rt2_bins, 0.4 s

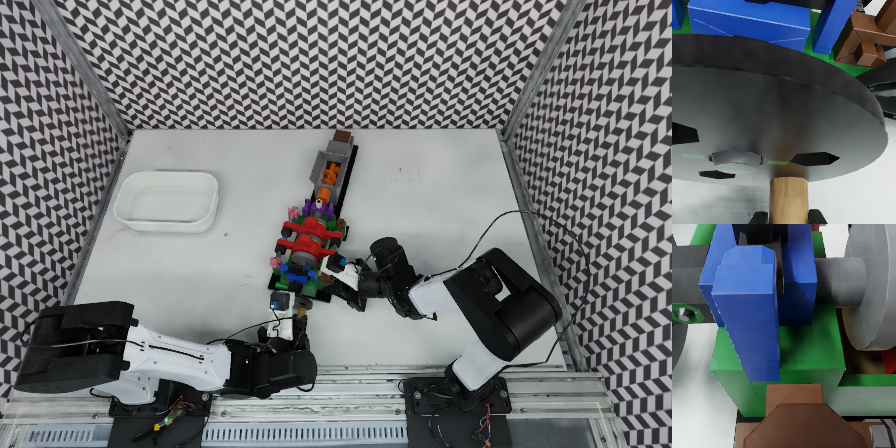R 232 -35 35, 20 84 -50, 97 -24 0, 14. L 146 29 47, 78 -32 -54, -23 -95 23, 17. Camera -119 -39 880, 52 -1 -85, -1 -100 1

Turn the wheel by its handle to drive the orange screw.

0 128 128 128 128 128 127 255 133 150 126 124 128 127 255
